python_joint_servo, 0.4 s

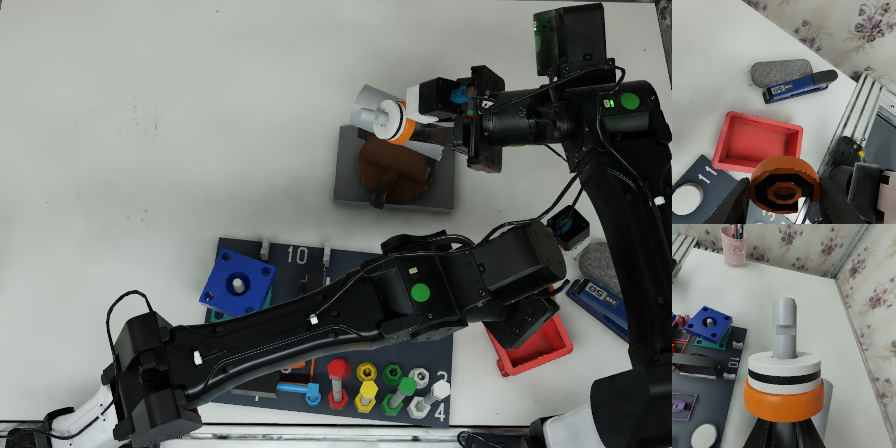R joints 10 95 95 -60 -52 -71, 345 -114 298, 19 83 -52, 96 -5 27, 14. L joints -71 127 127 -50 3 -20, 177 -249 217, 18 -64 -75, -82 -52 24, 46. Camera -23 -23 990, 34 0 -94, 1 -100 1
right.servo_j([0.171, 1.660, 1.662, -1.055, -0.904, -1.245])
right.gripper.move(0.014)
left.servo_j([-1.241, 2.214, 2.224, -0.866, 0.045, -0.346])
left.gripper.move(0.046)

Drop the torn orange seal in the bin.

right.gripper.move(0.000)
left.servo_j([-1.248, 2.439, 2.411, -0.942, -0.015, -0.140])
left.gripper.move(0.000)
